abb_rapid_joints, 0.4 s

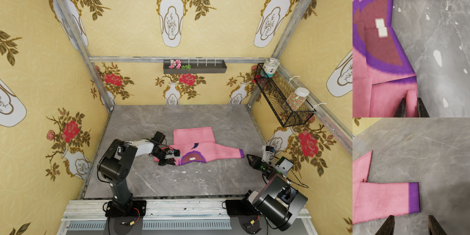R joints -48 67 18 -4 -49 -13, 250 -398 64, 82 20 -53, -7 -89 -45, 40. L joints -27 103 50 -25 43 66, 237 65 21, -15 -67 -72, -99 15 7, 12. Camera -122 50 877, 64 0 -77, -1 -100 0
T_ROB_R: MoveAbsJ [-48.0,66.6,18.1,-4.5,-49.0,-12.9], vmax, fine, tool0;
T_ROB_R: g_MoveTo 39.7;
T_ROB_L: MoveAbsJ [-26.7,102.7,50.4,-25.0,42.8,66.4], vmax, fine, tool0;
T_ROB_L: g_MoveTo 11.6;

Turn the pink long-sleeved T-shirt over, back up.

T_ROB_R: MoveAbsJ [-40.3,56.7,30.4,-29.8,-38.7,-27.3], vmax, fine, tool0;
T_ROB_R: g_MoveTo 40.1;
T_ROB_L: MoveAbsJ [-24.8,102.0,51.9,-28.7,44.2,73.4], vmax, fine, tool0;
T_ROB_L: g_MoveTo 0.0;
